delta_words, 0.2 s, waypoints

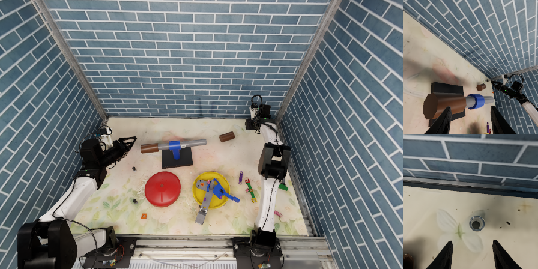R 310 823 748, -10 72 68, 99 2 13, 47. L -305 668 489, 48 27 83, 54 -84 -5, 46. Camera 899, 1 78 63, 100 -2 0

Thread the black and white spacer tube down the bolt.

R right 2 up 3 away 3 tipaway 1 tipright 1 open 1 L right 0 tipaway 0 open 1
